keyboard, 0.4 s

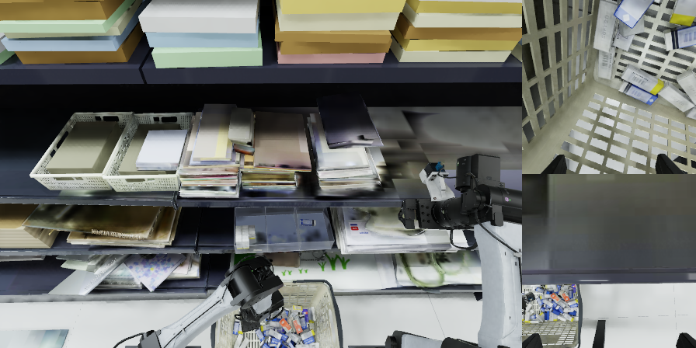R 394 584 356, 0 89 46, 100 0 -2, 95. L -71 1168 270, -29 94 19, 21 25 -94, 65. Camera 882, 0 76 65, 100 0 0

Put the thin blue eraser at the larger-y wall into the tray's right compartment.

L> a10 f44 s3 k6 e10 x1
